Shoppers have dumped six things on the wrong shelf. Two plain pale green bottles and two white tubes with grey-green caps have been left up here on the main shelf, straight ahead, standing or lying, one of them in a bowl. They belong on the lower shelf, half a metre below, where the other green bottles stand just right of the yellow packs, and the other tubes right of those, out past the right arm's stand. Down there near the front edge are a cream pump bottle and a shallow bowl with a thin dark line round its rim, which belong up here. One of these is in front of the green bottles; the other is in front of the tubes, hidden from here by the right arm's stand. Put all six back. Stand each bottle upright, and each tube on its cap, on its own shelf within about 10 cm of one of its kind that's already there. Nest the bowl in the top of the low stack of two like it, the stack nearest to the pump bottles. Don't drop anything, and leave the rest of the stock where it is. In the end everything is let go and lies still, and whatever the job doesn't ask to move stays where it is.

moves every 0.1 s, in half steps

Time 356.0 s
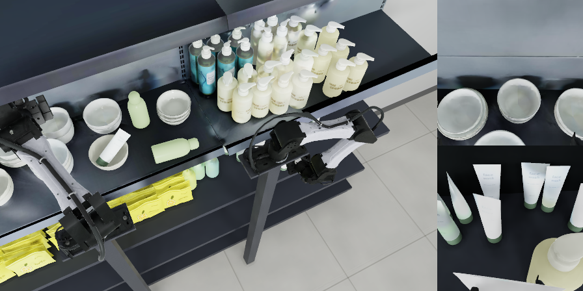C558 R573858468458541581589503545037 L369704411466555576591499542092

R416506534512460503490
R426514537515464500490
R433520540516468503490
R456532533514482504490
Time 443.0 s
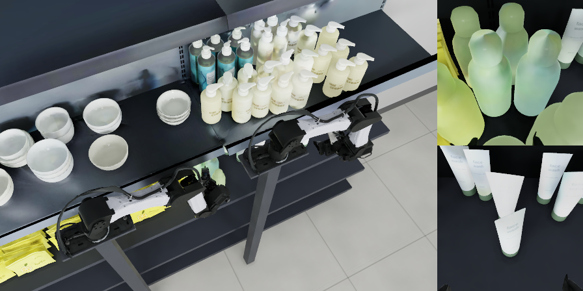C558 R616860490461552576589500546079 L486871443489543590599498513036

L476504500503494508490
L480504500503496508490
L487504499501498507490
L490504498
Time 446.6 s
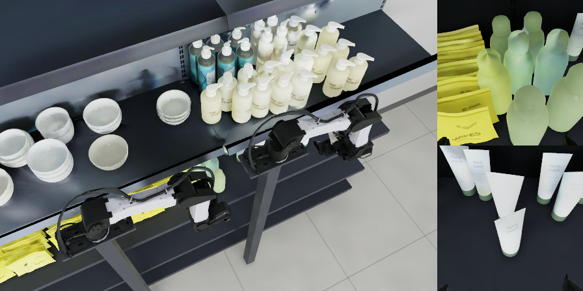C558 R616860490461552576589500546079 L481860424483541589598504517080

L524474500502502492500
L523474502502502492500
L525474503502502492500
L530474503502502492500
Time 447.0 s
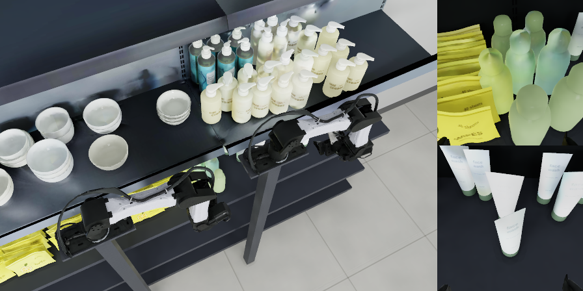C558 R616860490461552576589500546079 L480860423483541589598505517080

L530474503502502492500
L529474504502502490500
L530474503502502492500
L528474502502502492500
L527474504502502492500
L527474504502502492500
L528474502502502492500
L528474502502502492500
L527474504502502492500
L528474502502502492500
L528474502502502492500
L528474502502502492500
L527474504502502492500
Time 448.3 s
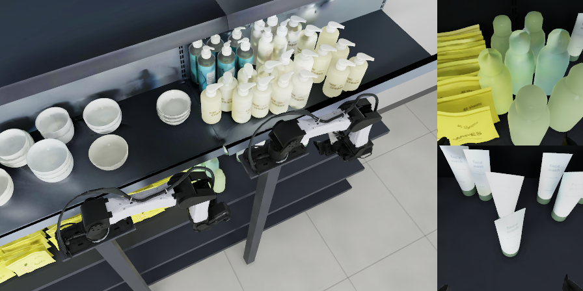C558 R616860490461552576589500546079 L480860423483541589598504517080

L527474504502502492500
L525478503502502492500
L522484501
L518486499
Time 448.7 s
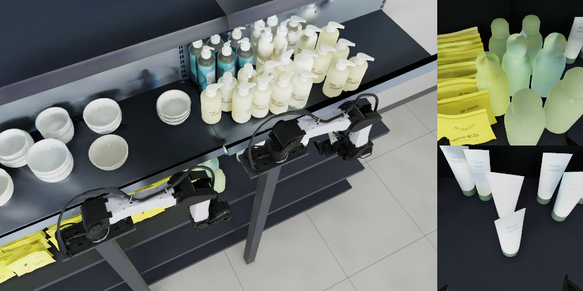C558 R616860490461552576589500546079 L481859424484541590599503517080

L518486499
L518486499
L518486499
L518486499
L518488499
L515492500
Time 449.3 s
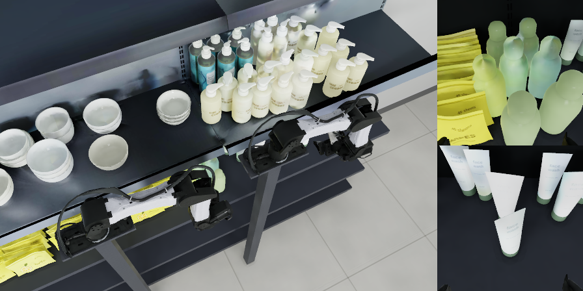C558 R616860490461552576589500546079 L483857424485541590599501516080

L509496500
L503502499
hold
hold
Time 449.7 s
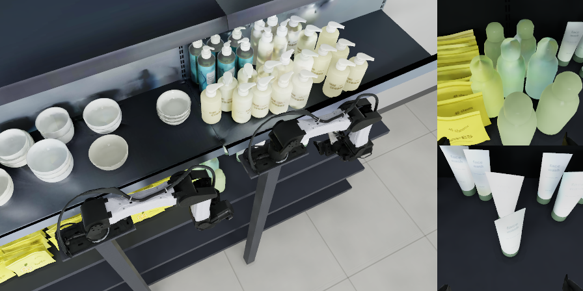C558 R616860490461552576589500546079 L484857424485541590599501516080

hold
hold
hold
hold
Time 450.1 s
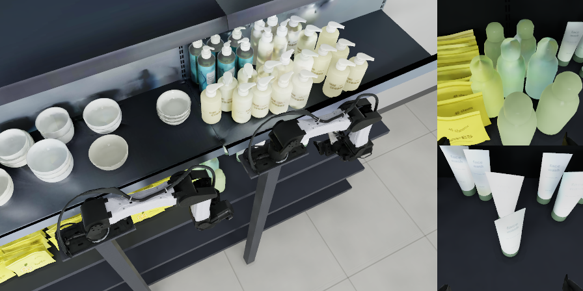C558 R616860490461552576589500546079 L484857424485541590599501516080

done
